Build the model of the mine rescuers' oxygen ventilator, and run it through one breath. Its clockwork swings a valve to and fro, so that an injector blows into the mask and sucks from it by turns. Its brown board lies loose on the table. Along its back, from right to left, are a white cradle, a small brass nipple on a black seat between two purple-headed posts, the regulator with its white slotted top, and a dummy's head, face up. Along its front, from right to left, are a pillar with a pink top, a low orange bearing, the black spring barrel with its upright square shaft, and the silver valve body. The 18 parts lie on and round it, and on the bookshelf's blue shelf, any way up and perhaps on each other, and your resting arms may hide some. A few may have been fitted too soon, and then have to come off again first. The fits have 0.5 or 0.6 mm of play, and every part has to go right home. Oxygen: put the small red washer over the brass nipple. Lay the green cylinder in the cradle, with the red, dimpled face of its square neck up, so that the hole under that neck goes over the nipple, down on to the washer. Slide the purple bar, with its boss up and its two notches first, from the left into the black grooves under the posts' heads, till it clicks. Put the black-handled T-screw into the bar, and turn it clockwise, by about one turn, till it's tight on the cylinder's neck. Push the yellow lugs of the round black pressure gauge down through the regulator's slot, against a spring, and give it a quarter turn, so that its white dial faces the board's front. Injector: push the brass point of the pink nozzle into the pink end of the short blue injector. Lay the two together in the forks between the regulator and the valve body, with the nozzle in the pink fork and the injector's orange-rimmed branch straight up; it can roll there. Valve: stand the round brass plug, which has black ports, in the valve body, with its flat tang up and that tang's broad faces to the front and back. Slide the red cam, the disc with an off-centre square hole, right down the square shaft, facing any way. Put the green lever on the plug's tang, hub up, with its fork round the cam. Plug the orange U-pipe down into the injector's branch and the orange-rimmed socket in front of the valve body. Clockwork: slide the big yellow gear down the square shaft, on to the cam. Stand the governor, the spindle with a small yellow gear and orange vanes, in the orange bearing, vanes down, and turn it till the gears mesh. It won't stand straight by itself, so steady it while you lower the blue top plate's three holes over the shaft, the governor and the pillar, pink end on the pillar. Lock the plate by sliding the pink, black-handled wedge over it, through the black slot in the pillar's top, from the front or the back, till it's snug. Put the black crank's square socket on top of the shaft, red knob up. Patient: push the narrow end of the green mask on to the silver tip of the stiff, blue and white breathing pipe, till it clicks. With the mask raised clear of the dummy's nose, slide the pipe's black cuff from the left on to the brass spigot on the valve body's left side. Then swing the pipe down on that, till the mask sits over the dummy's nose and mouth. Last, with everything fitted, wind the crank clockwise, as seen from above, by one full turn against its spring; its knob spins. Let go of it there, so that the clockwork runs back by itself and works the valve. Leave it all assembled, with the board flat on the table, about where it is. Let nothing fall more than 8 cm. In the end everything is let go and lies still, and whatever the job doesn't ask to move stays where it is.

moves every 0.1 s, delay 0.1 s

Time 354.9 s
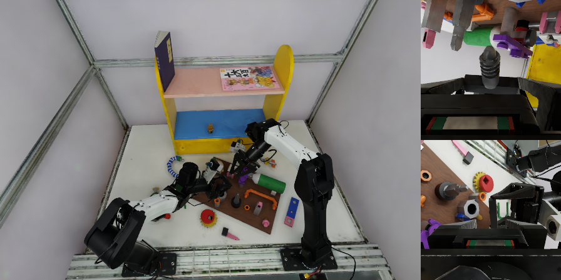C550 R521681347436564458434426487045 L513688343589534530462523590061

R500501495496500500500 L503500498
R500501496497500499500 L503501498
R500501496 L503501498
R500501496 L503501498
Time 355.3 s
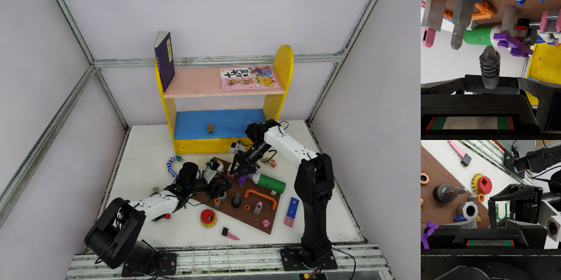C550 R521681346435563457435425488045 L513688343589534530462523590061

R500501496 L502501498
R500501497 L503501498
R500501497 L503501498
R500501497 L503501498
R500501497 L503501498
R500501497 L503501498
R500501497 L502501498
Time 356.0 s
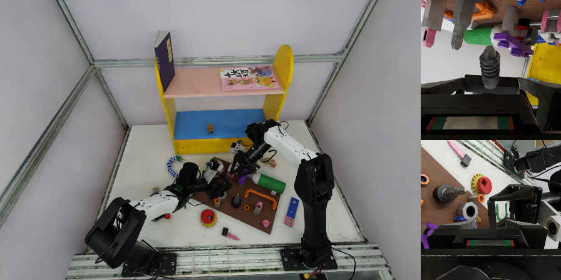C550 R521681346436563457434425489045 L514688343590533529462523590061

R500501497
R500501497
R500501498 L500502498
L500502498
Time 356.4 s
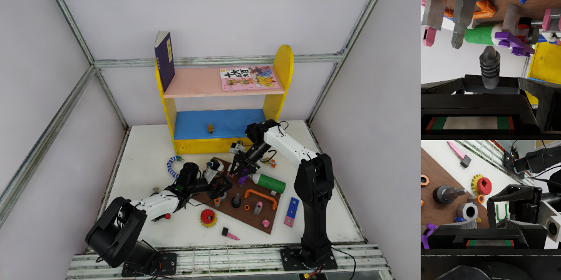C550 R521681346436563456434425489045 L514687343590532529463523590061

L499502499
L499503499
L499503499
L499503499
L499503499
L499503499
L499503499
L499503499
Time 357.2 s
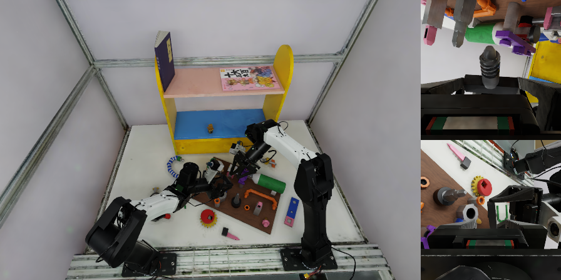C550 R521681345436563456434426490045 L514687343590532529463523590061

L499503499
L499503499
R498501499 L499503499
R495502499501499501500
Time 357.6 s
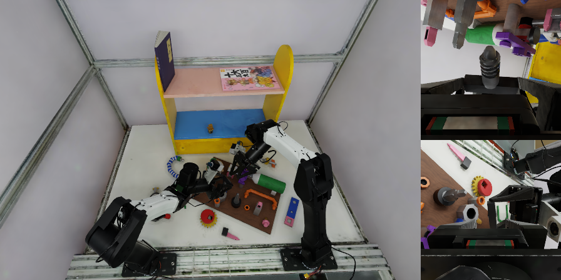C550 R521682345436563456434426490045 L514688343590532529463523590061

R493504498
R492505498
R491507498501499501500
R491507499502499500500
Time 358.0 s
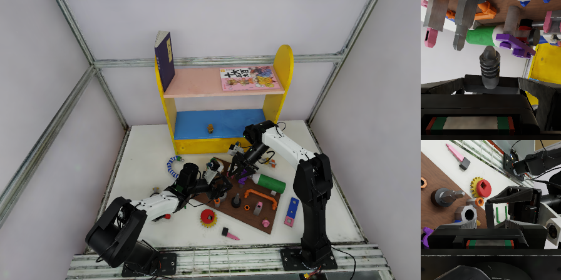C550 R519682344437563454434425489045 L514688342590533529463523590061

R492506500
R493507500
R494509499
R494509499
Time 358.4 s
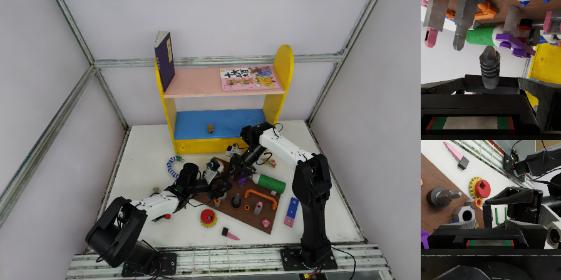C550 R517684343437563454434426488045 L514688342590533529463523590061

R493508498
R492506499
R493505499503500501500
R495502501503500502500
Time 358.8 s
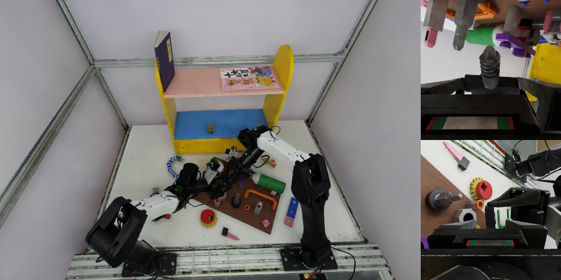C550 R515687342438563453433426489045 L514688342590532529463523590061

R497499502503500502500
R499498502503500502500
R499498502
R499498502
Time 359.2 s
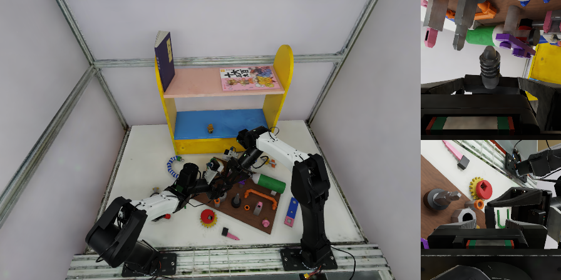C550 R514687342438563453434426488045 L514688342590532529463523590061

R499498502
R499498501
R499498502
R500498501
R500497501
R500497501
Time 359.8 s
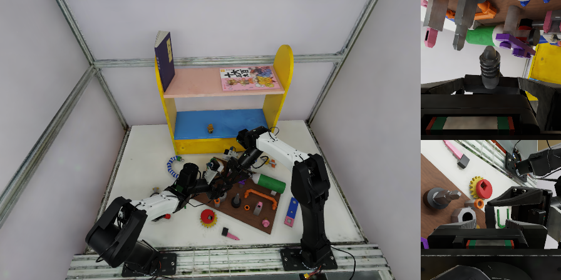C550 R514687342438563454434426488045 L514688342590532529463523590061

R500497501
R500497501
R500497500
R500497500
R500497500
R500497500
R500497500
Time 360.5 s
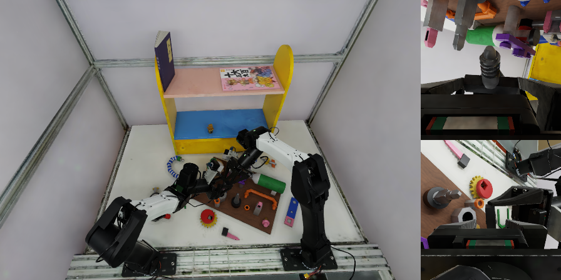C550 R514688342437563454434426487045 L514688342590532529463523590061

R500496500
R500496500
R500496500
R500496500
R500496500
R500496500
R500496500
R500497500
R500497500
R500498500
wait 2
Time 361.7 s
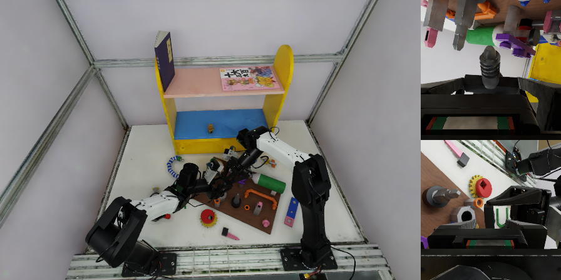C550 R514687342437563455435425487045 L514688342590532529463523590061

hold
R499502498
R498503497499501500500
R498504497
R498503498
R498502499500501500460
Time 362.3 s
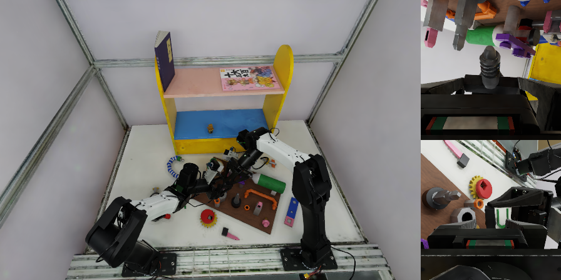C550 R514688341437563455435425487045 L514688342590532529463523590061

R499501499500500500460
R499500499500500499481
R499500500499501499492
R499500500499501499492
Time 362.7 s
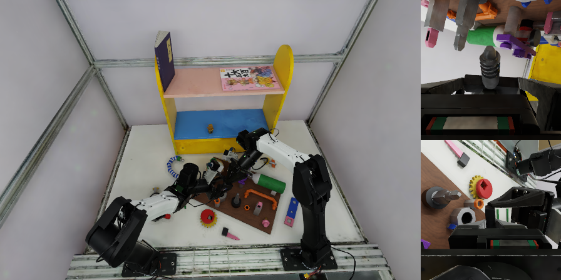C550 R513688341437563455435425486015 L514688342590533528463524590061

R499500500499501499492
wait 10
L500499500501500500514
L500499501501500500514
L500499500501500500511
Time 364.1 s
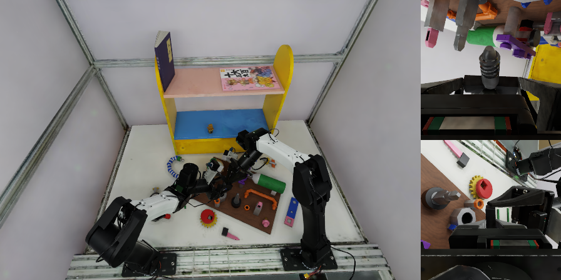C550 R513688341437563455433426490014 L514688343590532529463523590073

R501500501502498502490
R501500502503497502490
R501500502503497502490 L500501498
R501500502503497503490 L500501498
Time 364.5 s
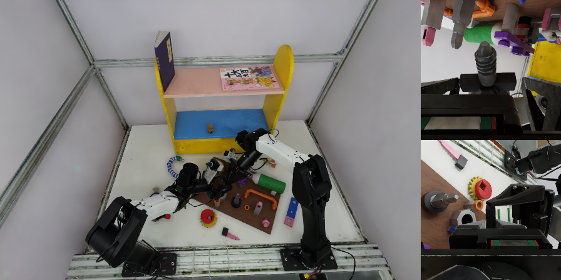C550 R513688341437563455433427491014 L514687343590532530462522590073

R501500501503497502490 L500501498
R501501501502497502490 L494500496
R501501501502497502490 L489498495
R502501501502497502490 L477494490
R502501501502497502490 L467491485
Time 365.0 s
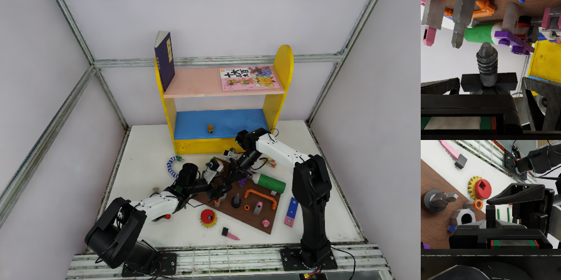C550 R513688341437563455433426491014 L512686343590531530462521590073

R504491502508492503490 L459491483495496503500
R506481504514487504490 L457494481493493505500
R510477508525478504490 L443497478486483511500
R516481509532470503490 L429501478480474517500
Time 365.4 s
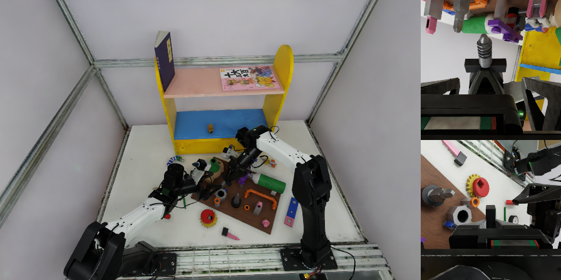C550 R512682343437565458437425478014 L498678340587531539454519587073

R521490509536463501490 L417506478474466522500
R524498509537459500490 L412509478470462525500
R525505510537457498490 L408514477466460526500
R524510511537456497490 L406519473464459527500
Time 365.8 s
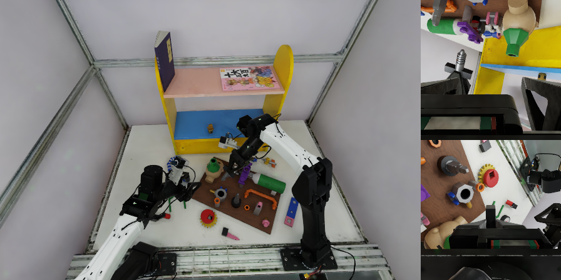C550 R516674347446578467454440434014 L473670337560551562422519560073

R524511513537455496490 L405519469463458525500
R523510515537453496490 L406516465463458524500
R523507517537452495490 L406512464465457520500
R524503518536450494490 L408510463466456517500
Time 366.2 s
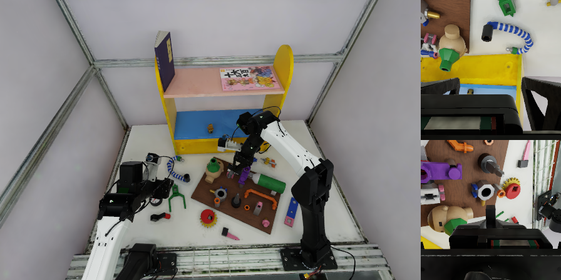C550 R521675351459588477486469406014 L444669333517576563402510515073

R524501519535449492490 L410509462470455511500
R525499520534448490490 L413505462476454506500
R527501520531447487490 L428504466484460502500
R528501521529446485490 L445502471490467500500
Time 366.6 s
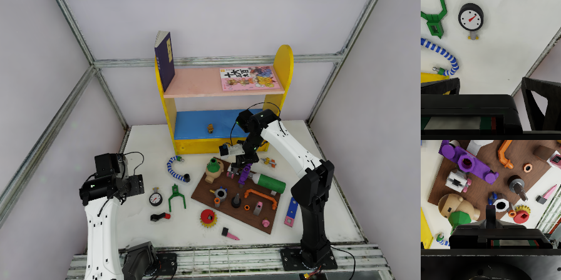C550 R526676356472595489529498404014 L415671326483589542406498466073

R532505526525445482490 L472501480494481498500
R536510529522445479490 L489500487496490498500
R533523527511459480490 L500500491497495497500
R530537523501474482490 L502499491497496497500
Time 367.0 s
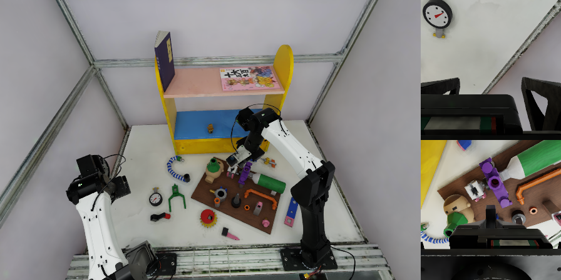C550 R533676361487599502569511428014 L407671323477590537411497454073

R523535518497486486490 L502499492497496497500
R518526512497491490490 L502499492497496497500
R513514507499493493490 L502500491497496497500
R510509504500494495490 L503500491497497497500
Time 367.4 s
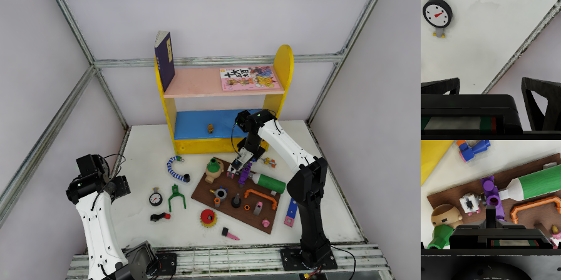C550 R536683365494600499575504434014 L407671323477590537411497454073

R510509504499495495490 L503500491497497497500
R510509504499496495490 L502500491497497498500
R510508503499496495490 L502500491497497498500
R510509503499496495490 L502500491497497498500
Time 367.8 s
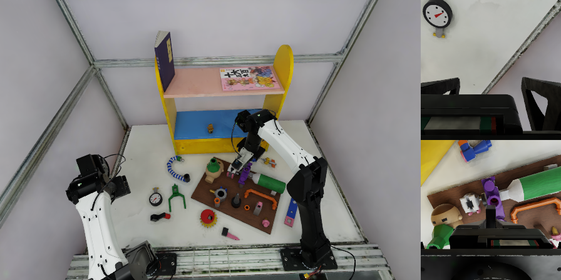C550 R536683365494600499576504435014 L407671323477590537411496454073

R510509503499496495490 L503500491498497497500
R510509503499496495490 L503500491498497497500
R510509503499496495490 L503500493498497498500
R510509503499496495490 L503499494498497498500
R509508503499497495490 L503499494499497498500
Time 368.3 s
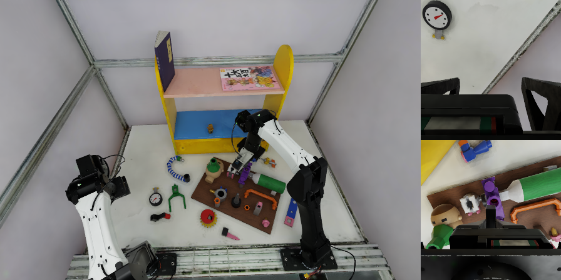C550 R537683365495600500577504436014 L407671323477591536412497453073

R507508502498498496490 L502499494499498498500
R504507500498499497490 L502499495499498498500
R503505499 L503499495
R502503499 L503499495
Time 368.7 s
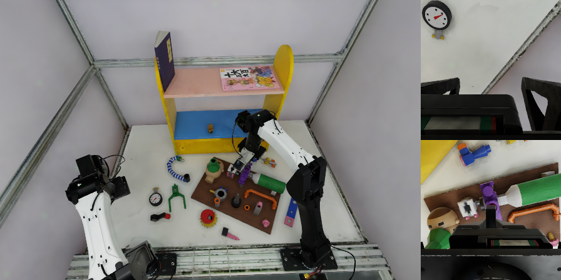C550 R538684366497600500578502437014 L407671322477591536412497453073

R502503499 L503499495
R502503498 L503499495
R502503498 L503499495
R502503498 L503499495
R502503498 L502499497
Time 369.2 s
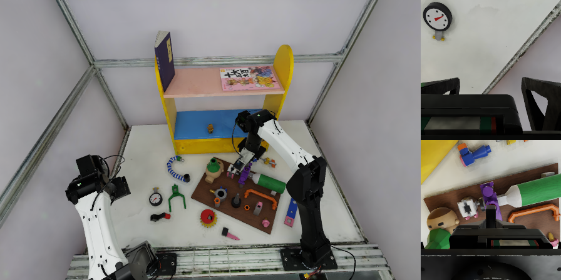C550 R538684366497600500578502437014 L408671322478591535412497452073

R502503499 L501499498
R502503498
R502503498
R502503499
